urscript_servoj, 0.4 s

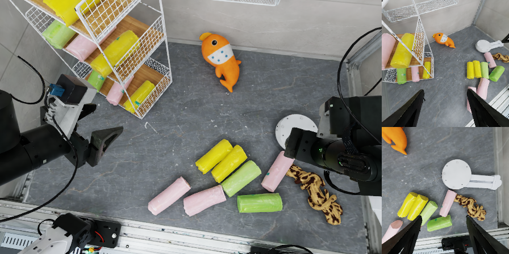R joints 10 82 85 -74 6 19, 303 -264 223, 33 -5 -94, -16 -99 -1, 79. L joints -18 62 82 -60 11 9, 266 190 340, 66 -41 -63, -52 -85 0, 74. Camera 150 -3 723, 31 5 -95, 15 -99 0
servoj([0.1803, 1.4329, 1.4856, -1.2923, 0.1109, 0.3342]) # right
rq_move(26) # right
servoj([-0.3071, 1.0786, 1.4233, -1.0460, 0.1851, 0.1637]) # left
rq_move(41) # left

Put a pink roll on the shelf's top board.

rq_move(25) # right
servoj([-0.7639, 0.9025, 1.0565, -0.9217, -0.1544, -0.1523]) # left
rq_move(39) # left
